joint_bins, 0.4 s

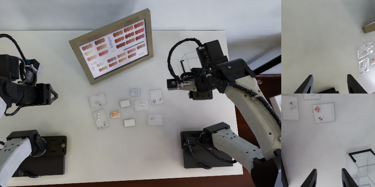R joints 16 67 48 -65 -8 -75, 181 -233 116, 7 16 -98, 100 2 7, 41. L joints 3 61 36 -59 18 1, 169 265 84, 12 -31 -94, -1 -95 31, 57. Camera 2 1 867, 21 -8 -97, -4 -100 7

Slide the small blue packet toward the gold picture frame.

125 127 128 127 127 125 110 128 128 128 128 128 128 155
